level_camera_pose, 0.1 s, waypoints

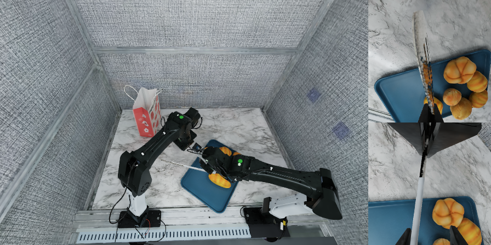R 103 686 352, -34 69 64, 63 -34 70, 39. L 22 686 416, 13 98 16, 71 -21 67, 5. Camera 881, 1 77 64, 100 -1 0
R526672338466569564563466570039 L505671354513598516571479567005

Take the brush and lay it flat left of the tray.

R527666335465568564566470569040 L506671355516597517569477569000
